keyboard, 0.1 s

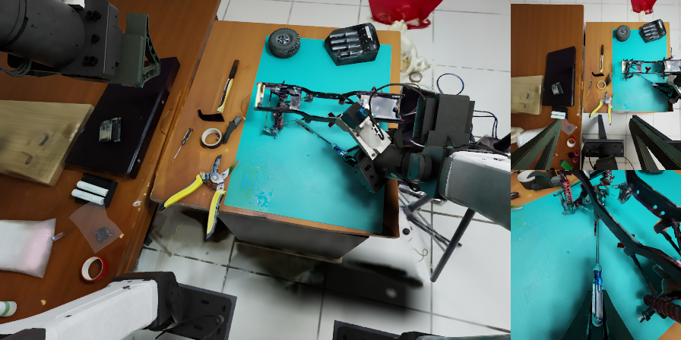R 132 546 253, -48 74 47, 70 1 71, 14. L -191 258 255, 8 89 45, 98 1 -19, 92. Camera 559, -9 92 39, 99 10 0

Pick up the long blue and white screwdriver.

R> s1 q1 x14
